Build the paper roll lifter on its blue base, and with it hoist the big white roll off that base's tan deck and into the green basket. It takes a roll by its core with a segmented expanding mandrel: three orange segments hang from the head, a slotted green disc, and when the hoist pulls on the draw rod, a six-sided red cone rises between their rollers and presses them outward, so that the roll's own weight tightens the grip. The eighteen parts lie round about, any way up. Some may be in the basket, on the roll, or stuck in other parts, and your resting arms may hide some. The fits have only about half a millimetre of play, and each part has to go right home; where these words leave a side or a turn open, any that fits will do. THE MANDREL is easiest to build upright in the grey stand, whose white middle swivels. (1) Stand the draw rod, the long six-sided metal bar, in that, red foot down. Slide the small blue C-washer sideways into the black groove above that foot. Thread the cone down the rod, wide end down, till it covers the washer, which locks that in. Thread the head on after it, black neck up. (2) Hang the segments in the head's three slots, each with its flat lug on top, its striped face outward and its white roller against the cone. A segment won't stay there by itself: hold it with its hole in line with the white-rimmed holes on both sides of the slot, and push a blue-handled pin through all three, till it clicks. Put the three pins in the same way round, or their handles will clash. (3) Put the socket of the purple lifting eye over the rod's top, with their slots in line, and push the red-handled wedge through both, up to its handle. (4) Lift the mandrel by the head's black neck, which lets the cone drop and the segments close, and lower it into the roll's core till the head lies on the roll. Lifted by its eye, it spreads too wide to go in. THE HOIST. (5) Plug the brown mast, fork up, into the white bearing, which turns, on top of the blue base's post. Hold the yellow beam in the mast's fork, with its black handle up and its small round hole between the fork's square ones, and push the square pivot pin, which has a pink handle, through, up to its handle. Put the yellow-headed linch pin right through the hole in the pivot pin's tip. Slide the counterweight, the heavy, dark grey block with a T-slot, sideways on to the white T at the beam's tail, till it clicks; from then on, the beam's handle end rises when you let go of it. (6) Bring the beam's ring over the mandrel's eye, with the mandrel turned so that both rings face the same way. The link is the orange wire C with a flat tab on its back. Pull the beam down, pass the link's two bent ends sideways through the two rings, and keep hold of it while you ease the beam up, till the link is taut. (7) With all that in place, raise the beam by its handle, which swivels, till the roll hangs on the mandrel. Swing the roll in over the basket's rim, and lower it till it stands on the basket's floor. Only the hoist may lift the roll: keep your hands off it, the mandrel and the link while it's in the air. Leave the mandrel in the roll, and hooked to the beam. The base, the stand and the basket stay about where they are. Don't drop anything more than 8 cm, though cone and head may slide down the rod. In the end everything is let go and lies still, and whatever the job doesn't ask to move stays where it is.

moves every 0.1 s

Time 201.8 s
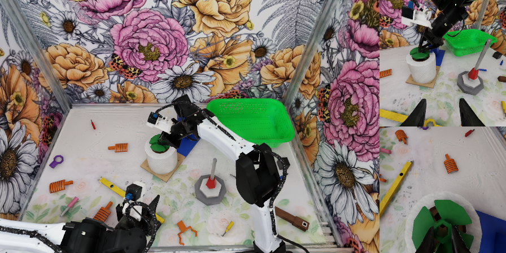C550 R476682380431571514521501598021 L477665317535528589593497464042

L494502501
L497500501
hold
hold
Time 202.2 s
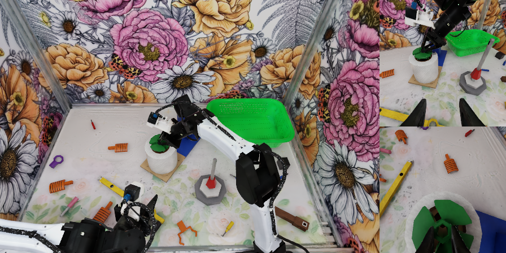C550 R476682380431571514521501598021 L476665318534528590594498465042

hold
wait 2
R502493497499499499490
R505487494497499497490
R505481494498499498490
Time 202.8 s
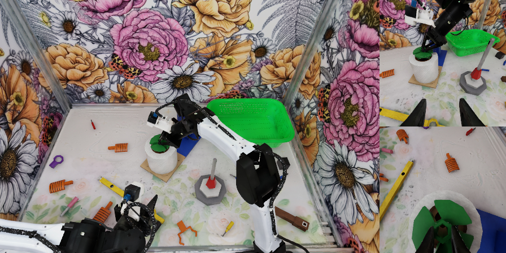C550 R476680379432572513521502598021 L476665318534528590594499465042

R503479496
R503483496
R503483496
R502480498
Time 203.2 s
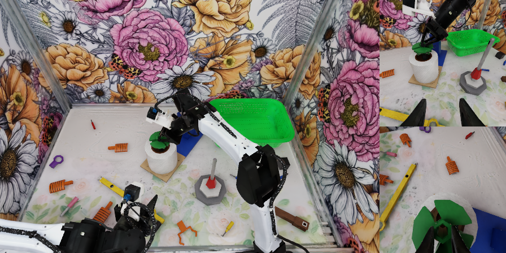C550 R477674378432572513521502598021 L476665318534528590594499465042

R501480499
R500479501501499500490
R500482501502499500490
R500484501503500500490
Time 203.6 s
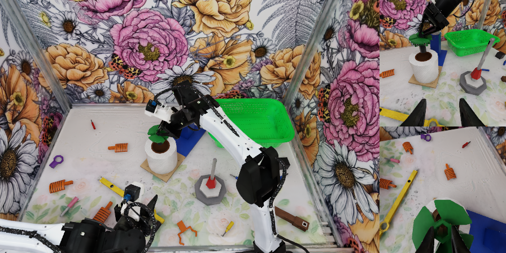C550 R476666378431570515521500598021 L476665318534528590594499465042

R500484500504500500490
R499484499506500500490
R498482497508499500490
R498474493511499501490
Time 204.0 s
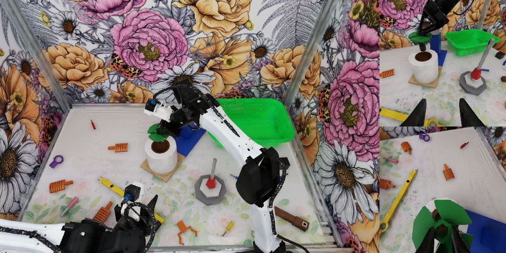C550 R476664379432571517522498598021 L476665318534527590594498465042

R499463490514499503490
R501450486518499505490
R502441484521499506490
R504434480525500508490
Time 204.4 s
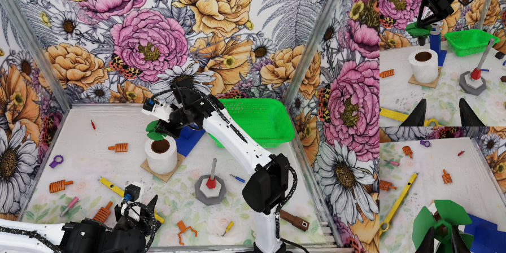C550 R477654373430567524521487597021 L476665318534527590594498465042

R506432476527501509490
R511432468529501510490
R513428464531501511490
R519430460531502513490
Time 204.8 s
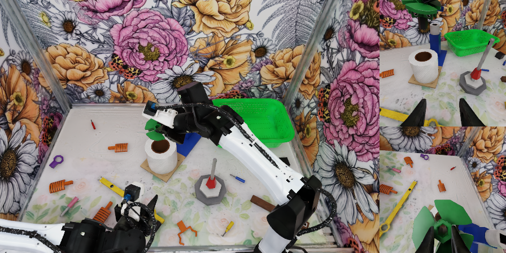C550 R481638360426556537522468592021 L476665318534527590594498465042

R523431458532503515490
R524443464528504515490
R523450471526504514490
R521457477523505514490
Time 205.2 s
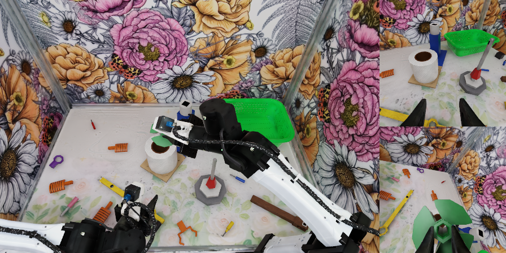C550 R488626346421539546526453584022 L476665318534528590594498465042

R514467487518504511490
R516474484516504511490
R519477481516503512490
R523482474516502512490
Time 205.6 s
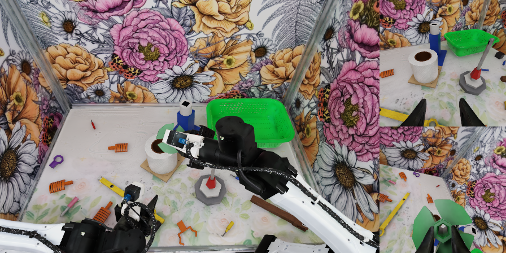C550 R495624337419528551531445578022 L476665318534528590594498465042

R518476482514502511490
R514476486513502511490
R511483491511502510490
R510493490509502508490
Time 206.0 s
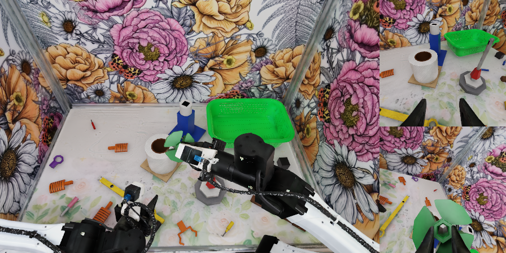C550 R500623330417519552534442574022 L476665318534528590594498465042

R511491491508502507490
R508484494509502508490
R505485497508502507490
R503489499507502506490
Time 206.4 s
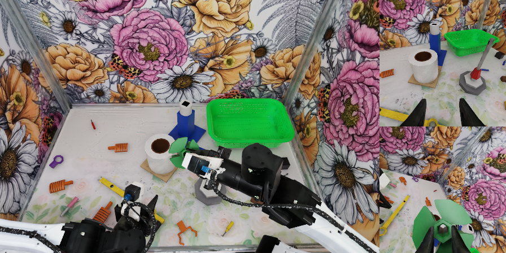C550 R503624327417516553535441573022 L476665318534528590594498465042

R502491499506501505490
R503491499506501505490
R503490498506501505490
R503490497506501506490
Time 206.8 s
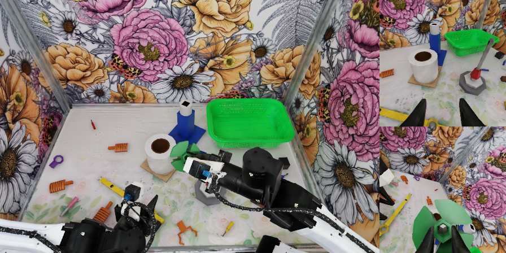C550 R503626326416517552534441573022 L476665318534528590594498465042

R502488499506501506490
R501486501506502505490
R500484503506502505490
R500484503506502505490
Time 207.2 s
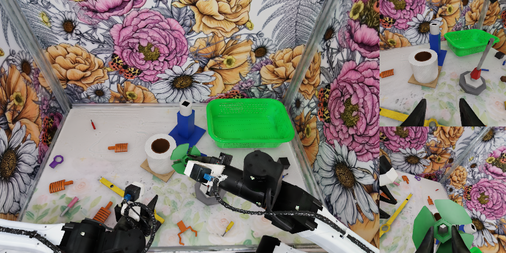C550 R504627325416517552533441573022 L476665318534528590594498465042

R501484503506502506490
R501484503505502506490
R500485503505501505490
R500489502504501504490
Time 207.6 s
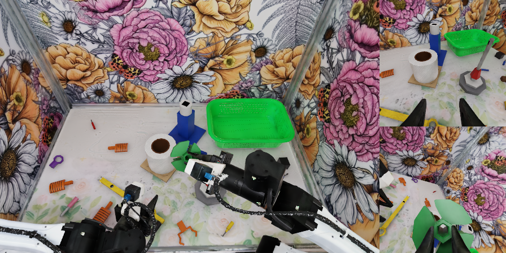C550 R504625325416514553536440572022 L476665318534528590594498465042

R500492501503500503490
R500496501
hold
hold
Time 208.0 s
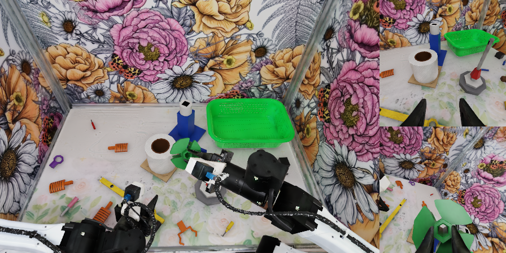C550 R504623325416509554538439570022 L476665318534528590594498465042

R500503500
R500503499
R500502499
hold
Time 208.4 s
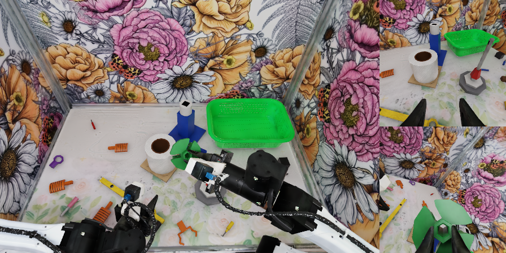C550 R504623325416510553537439570022 L476665318534528590594498465042

hold
L494507495495502507491
L487513490490505513491
L485510484482506513495
L485502479476506509500
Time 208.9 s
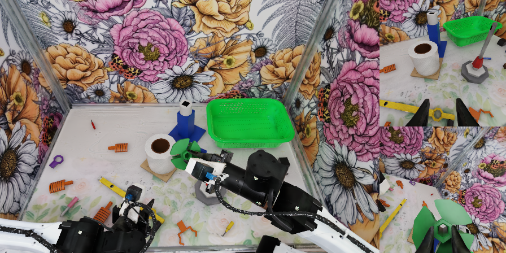C550 R504623325416509553537439570022 L474668315535540585592503461034

L485495481472503504500
L484494483471500503500
L484496486470497502500
L485497488469495502500
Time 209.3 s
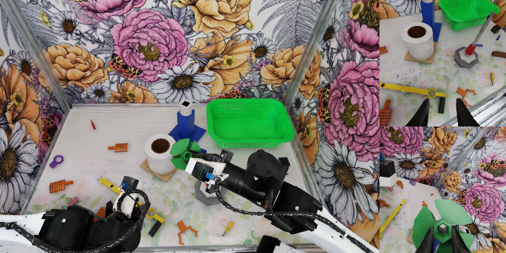C550 R504623325416509553537439570022 L472663311536561571592492461034

L487499488469494502500
L489498486469495501500
L492497484469495500500
L494496484468496498500
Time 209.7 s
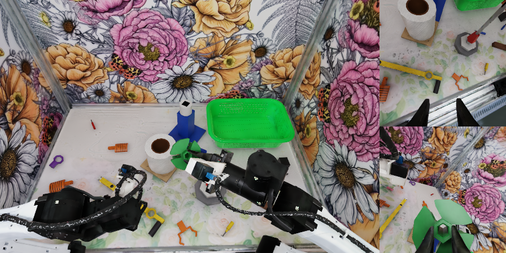C550 R504623325416509553537439570022 L471662309533576556594482469034

L498493484469497497500
L501491484469498496500
L506488484470499494500
L508486485470499492500
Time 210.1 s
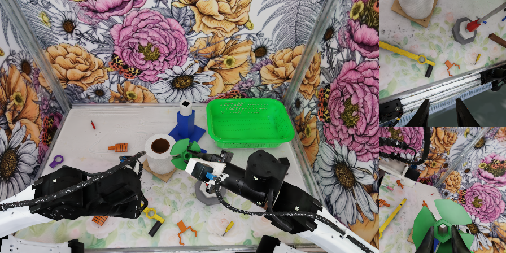C550 R504624325416510553537439570022 L472659308534588534594471482034

L510482487471499489500
L511479489472499488500
L513475491474500486500
L514473493475501484500
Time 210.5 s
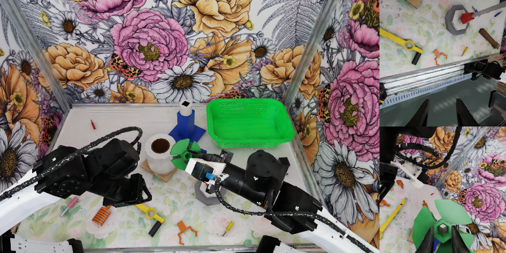C550 R504624325416510553537439570022 L475654309543589514590457497034

L514470496477501483500
L513467499478501482500
L512465502480501481500
L511464504481500480500
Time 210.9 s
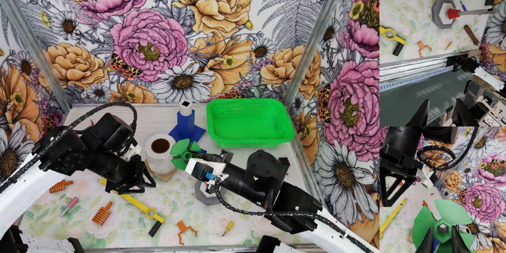C550 R504624325416510553537439570022 L479645314558581498581442513034

L509464504483501480500
L509464504484501480500
L507463505484501480500
L506463505484500480500
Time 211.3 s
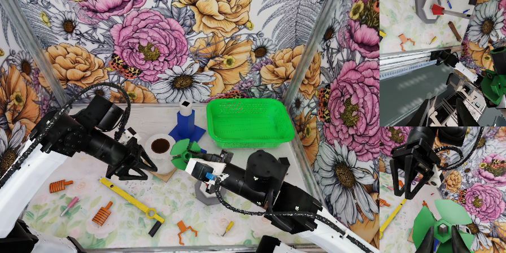C550 R504624325416510553537439570022 L481638319570571492570433524034

L505463506485500479500
L504463506486501479500
L503462507485501479500
L502461509485500479500
